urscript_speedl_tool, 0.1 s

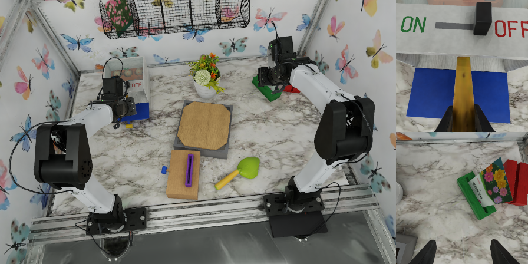R 256 675 632, 2 80 60, 100 -4 2, 65. L -312 753 565, -11 77 62, 98 0 18, 24. Camera 860, -2 86 51, 100 3 0

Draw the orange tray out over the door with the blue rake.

speedl(in_tool([0.000, 0.000, 0.000, 0.00, 0.00, 0.00]), a=5) # right
rq_move(79) # right
speedl(in_tool([-0.017, -0.001, 0.003, 0.01, -0.12, 0.00]), a=5) # left
rq_move(255) # left
